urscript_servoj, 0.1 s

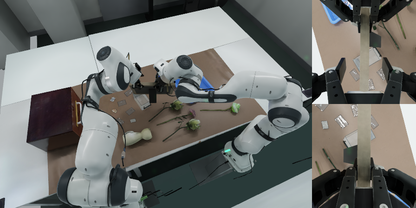R joints 28 -7 16 -114 -9 136 -23, 466 33 330, 42 24 -87, 88 -32 34, 21. L joints -26 -17 -2 -112 -22 114 94, 475 112 392, 16 -44 -88, -89 32 -32, 63. Camera -121 250 1150, 48 -18 -86, -35 -94 0
servoj([0.4893, -0.1155, 0.2820, -1.9844, -0.1583, 2.3700, -0.4087]) # right
rq_move(195) # right
servoj([-0.4607, -0.2891, -0.0434, -1.9471, -0.3903, 1.9962, 1.6476]) # left
rq_move(72) # left

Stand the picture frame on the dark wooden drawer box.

servoj([0.4774, -0.1097, 0.2917, -1.9688, -0.1535, 2.3656, -0.4149]) # right
rq_move(255) # right
servoj([-0.4721, -0.2909, -0.0311, -1.9509, -0.4133, 2.0086, 1.6749]) # left
